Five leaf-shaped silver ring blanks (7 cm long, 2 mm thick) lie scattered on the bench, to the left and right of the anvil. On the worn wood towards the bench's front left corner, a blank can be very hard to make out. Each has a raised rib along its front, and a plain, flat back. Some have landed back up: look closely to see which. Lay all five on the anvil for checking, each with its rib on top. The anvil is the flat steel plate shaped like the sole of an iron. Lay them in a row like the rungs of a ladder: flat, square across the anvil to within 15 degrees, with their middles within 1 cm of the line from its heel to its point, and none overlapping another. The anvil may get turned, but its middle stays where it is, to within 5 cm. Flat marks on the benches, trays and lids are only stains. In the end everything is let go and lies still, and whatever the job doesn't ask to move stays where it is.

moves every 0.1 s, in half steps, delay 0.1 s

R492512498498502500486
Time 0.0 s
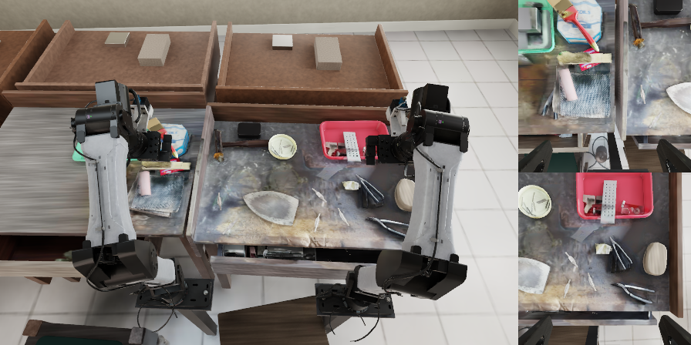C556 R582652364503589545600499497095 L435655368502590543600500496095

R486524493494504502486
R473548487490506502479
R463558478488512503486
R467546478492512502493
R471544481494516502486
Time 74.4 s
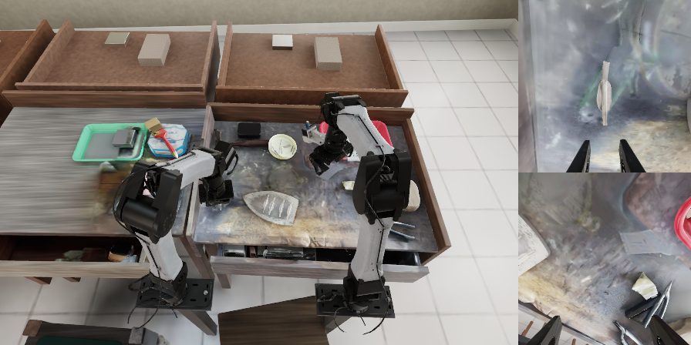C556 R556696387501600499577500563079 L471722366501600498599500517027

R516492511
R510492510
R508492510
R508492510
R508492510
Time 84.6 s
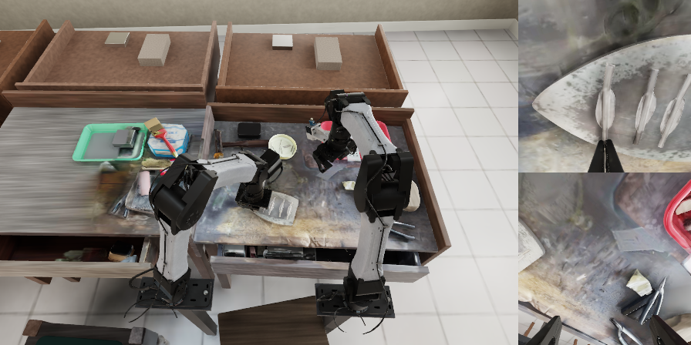C556 R559695389501600499578500562079 L500726364501600500597499475003

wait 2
L500498500
L500496500
L500496500500500500514
L500496500500500500513
L500496500500500500510
hold
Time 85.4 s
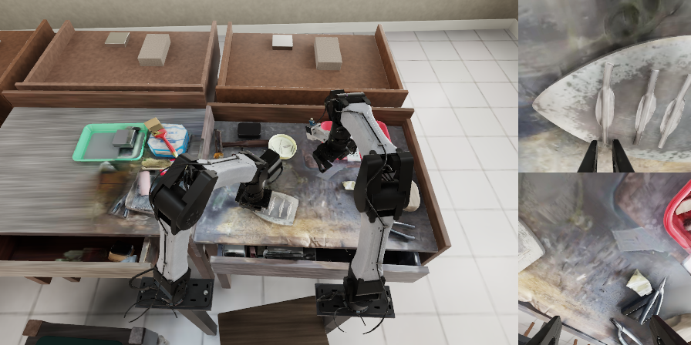C556 R559695389501600499578500562079 L500726364501600500597499475015

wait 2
L500488502
L498482502
L486458509502494500500
L473436521502488498500
L448412536504478496500
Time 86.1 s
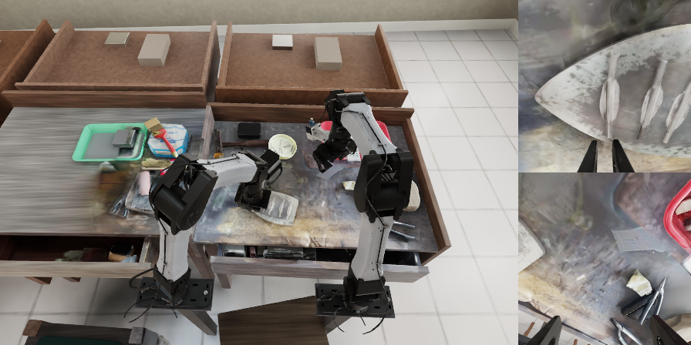C556 R559695389501600499578500562079 L498725362499600498597500476015

L424396549506468496500
L404398552504462498500
L396404547502460500500
L402422538500464500500
L411436530498468500500
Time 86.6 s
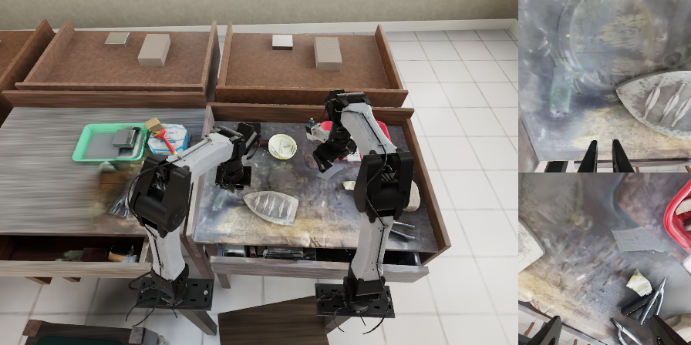C556 R559695389501600499578500562079 L483708373501600501600499497015

L421442526500472500500
L447456520500480498500
L453462518502482498500
L455468518502484498500
L453468522502482498500
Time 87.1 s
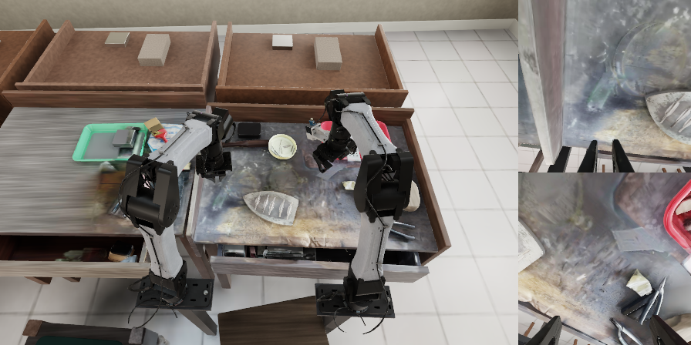C556 R559695389501600499578500562079 L470701378500600499599500514015

L457470524504484498500
L465476518502488498500
L475484513500490498500
L477488513500492498500
L479490513500492498500
